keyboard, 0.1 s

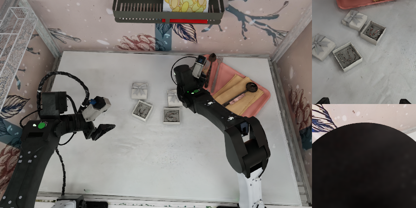R 174 756 525, 38 42 82, 90 5 -44, 44. L -174 669 271, 71 60 37, 48 -2 -88, 71. Camera 882, -1 90 44, 100 1 0

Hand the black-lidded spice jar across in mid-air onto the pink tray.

R> f9 x6 L> a1 f1
